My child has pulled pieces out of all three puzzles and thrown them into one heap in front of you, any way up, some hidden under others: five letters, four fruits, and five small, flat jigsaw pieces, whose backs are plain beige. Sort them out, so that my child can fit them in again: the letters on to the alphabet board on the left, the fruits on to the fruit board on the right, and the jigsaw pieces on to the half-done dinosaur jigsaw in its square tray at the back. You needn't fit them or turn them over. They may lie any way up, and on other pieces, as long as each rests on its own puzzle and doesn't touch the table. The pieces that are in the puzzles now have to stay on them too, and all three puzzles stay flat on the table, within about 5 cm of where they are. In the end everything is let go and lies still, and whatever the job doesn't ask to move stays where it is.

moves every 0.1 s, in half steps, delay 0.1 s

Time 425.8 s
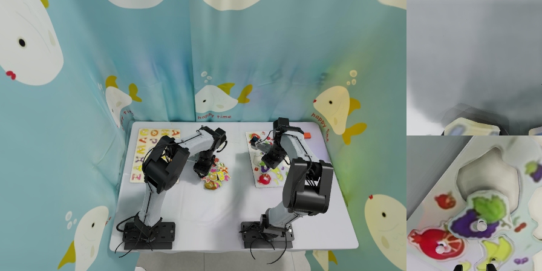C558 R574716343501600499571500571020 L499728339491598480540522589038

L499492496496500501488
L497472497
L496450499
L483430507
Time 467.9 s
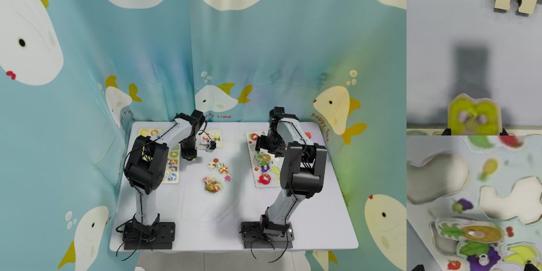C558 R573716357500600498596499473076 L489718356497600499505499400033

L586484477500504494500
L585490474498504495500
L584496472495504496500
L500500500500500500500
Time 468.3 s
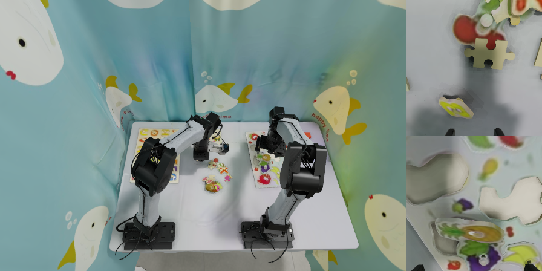C558 R573716357500600498596499473076 L503716353498600501498501400032

L500500500500500500500
L489500502
L503494499
L506494496
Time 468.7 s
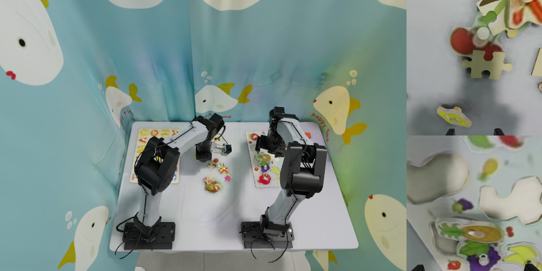C558 R573716357500600498596499473076 L502717353497600501499501400032

L505494498
L503494497
L503494497
L503494499501484498519
L500494500501468496519
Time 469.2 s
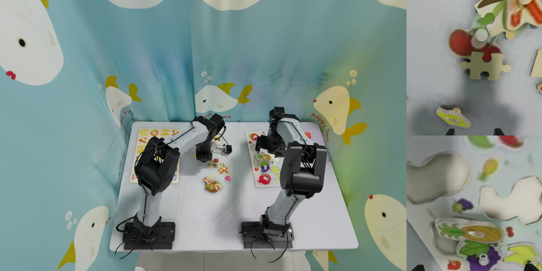C558 R573716357500600498596499473076 L503717353497600501500501400039

L497492501501454496511
L495492502502446494500
L495492502502442494500
L495492502502440494500
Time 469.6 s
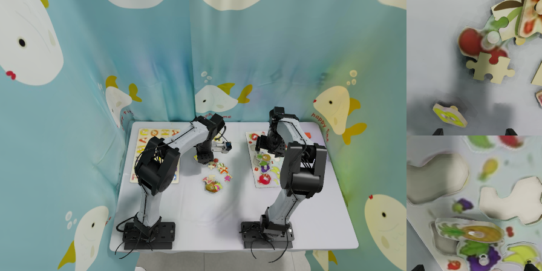C558 R573716357500600498596499473076 L502718353497600500520501402050

L492490504503438492500
L492488506503436492500
L492486506503436492500
L494482506503436491500
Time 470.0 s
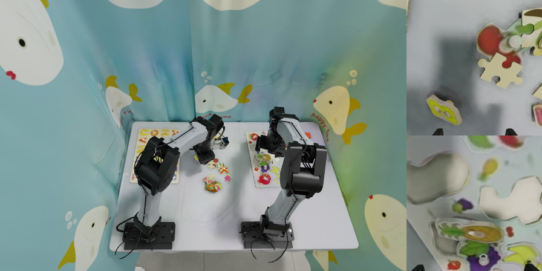C558 R573716357500600498596499473076 L501718354497600500549501413050

L494482506503436491500
L494482506503434491500
L494484506503434491500
L494484506503436491500
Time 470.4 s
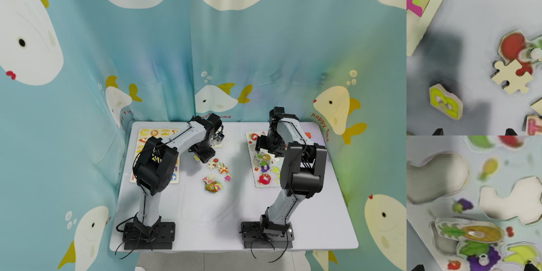C558 R573716357500600498596499473076 L500718354498600500569501428050

L494484506501436490500
L493482508503436491500
L494484506503436492500
L494484506503436492500
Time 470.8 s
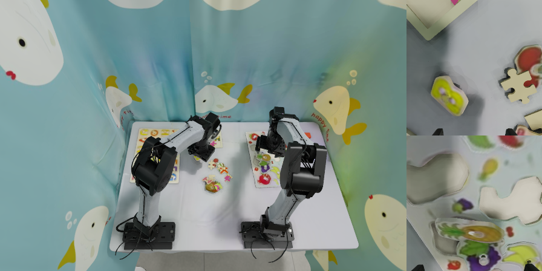C558 R573716357500600498596499473076 L499717355500600499588500453050

L494484506501436492500
L491484507501436492500
L491484507503436492500
L491482507503436492500
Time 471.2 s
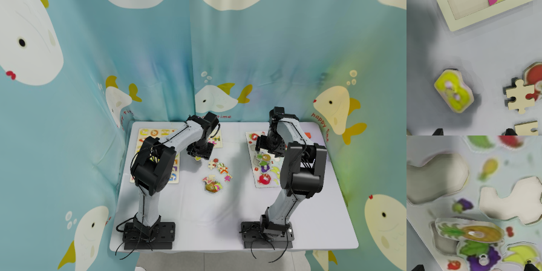C558 R573716357500600498596499473076 L498717355501600499597499476050

L492482506503436492500
L491482507503436491500
L489484507501436492500
L489484507501436492500
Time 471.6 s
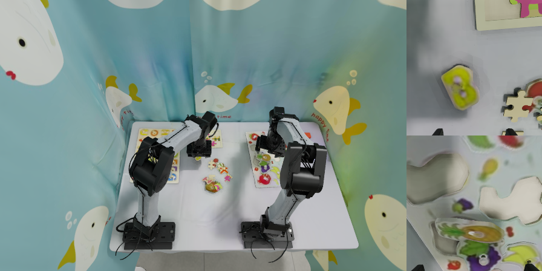C558 R573716357500600498596499473076 L497717356503600499600497504050

L491486507501436492500
L491486507501436492500
L491484507501436492500
L491484507501436492500
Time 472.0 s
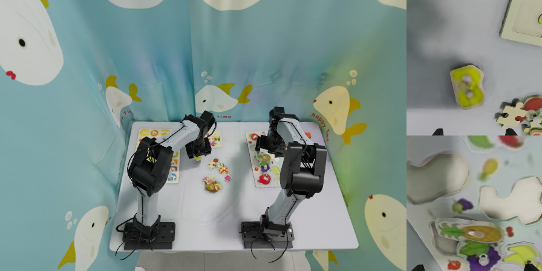C558 R573716357500600498596499473076 L496717356505600499595496531050

L492484506502452494500
L492486504501468496500
L494486504503480497500
L493486502503488497500
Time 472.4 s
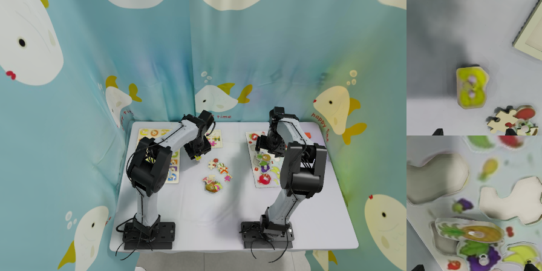C558 R573716357500600498596499473076 L496717357506600499588495548050

L493486502503492497500
L493486502503494497500
L495488502503494497500
L497492501
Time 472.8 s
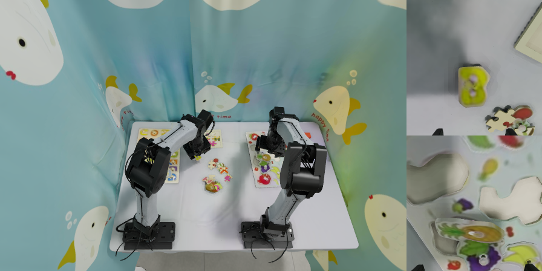C558 R573716357500600498596499473076 L495715357507600501586493550050

hold
hold
hold
hold
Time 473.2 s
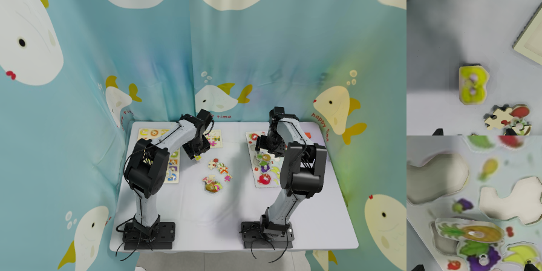C558 R573716357500600498596499473076 L495715357508600501586493551050

hold
L495530502
L492558504503498499500
L495570502
L503564510
L511548517
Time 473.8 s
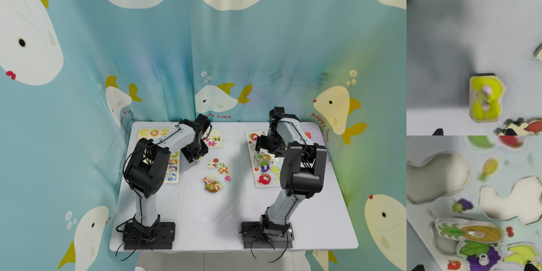C558 R573716357500600498596499473076 L493722355508600502585493552050

L512544515
L506538506
L505532504
L504526501
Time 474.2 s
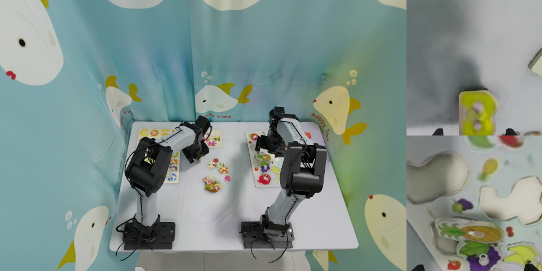C558 R573716357500600498596499473076 L495725358509599505585489552050

L503526499
L501524496495502502500
L501524496495502502500
L499524496495502502464
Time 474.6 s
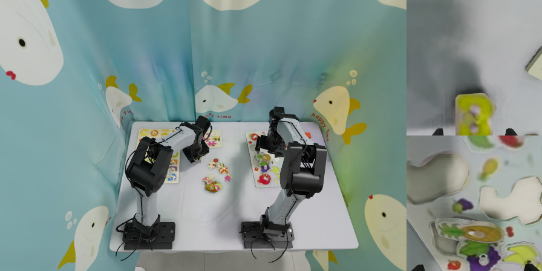C558 R573716357500600498596499473076 L495725358510599505585489552042

L499526496494502504464
L500522494494502504479
L499522496495502502488
L499510496495500502488
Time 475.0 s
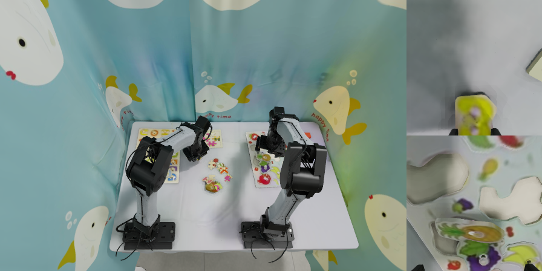C558 R573716357500600498596499473076 L495725358510599505585489552027

L499500497495500502488
L497482497495500502490
L496466499
L482448502
L470434509
L472444507
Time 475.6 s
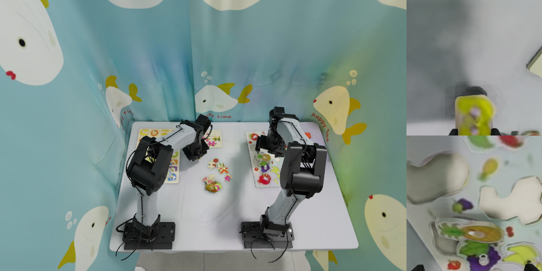C558 R573716357500600498596499473076 L493723358508600501584492553027

L482452504
L497458503505506498490
L502460505508506496490
L506460508508504496490
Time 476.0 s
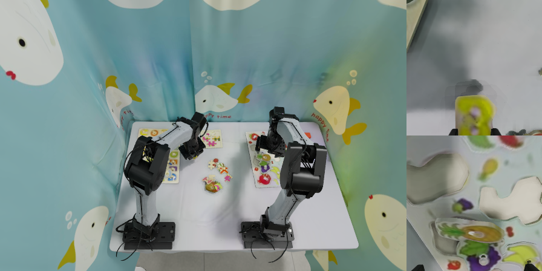C558 R573716357500600498596499473076 L490722357507600499584495553027

L505460510510504497490
L505464510508504496490
L502478507505502498490
L499494502
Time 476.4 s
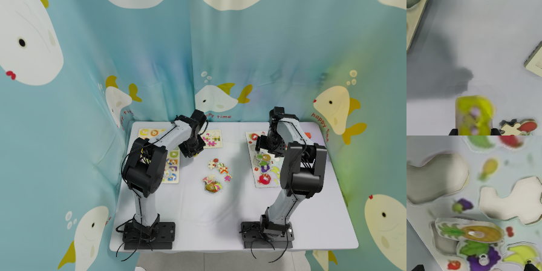C558 R573716357500600498596499473076 L491716359509600503585491552027

L499504497
L499506497
L500506500
L500506500
L500504500
L500504500
L500504500
L500504500
L500504500
L500504500
L500504500
L498504499
L500504500
L500504500
L500504500
L498504499
L473504505499500504490
L447504513
